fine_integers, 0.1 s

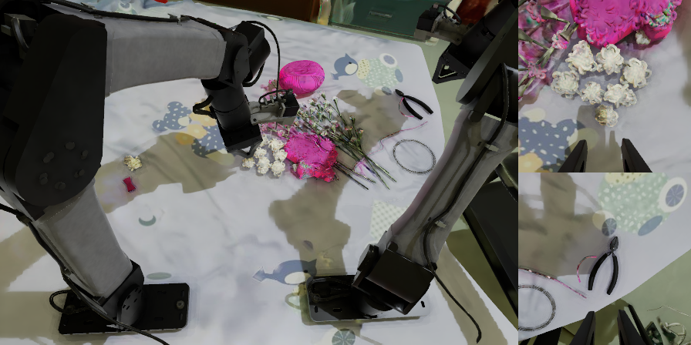R 427 -431 119, 26 10 -96, 73 -68 12, 23. L 285 -3 67, 5 -19 -98, -97 -25 0, 33. Camera -80 -2 562, 52 -4 -85, -5 -100 2
42671,-43127,11950,28352,12591,4384,2256,28491,-345,6710,23783,-18457,2372,3346

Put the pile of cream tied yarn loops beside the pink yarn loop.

42670,-43124,11967,28355,12598,4371,2228,28303,-531,6716,23697,-18537,2340,3490
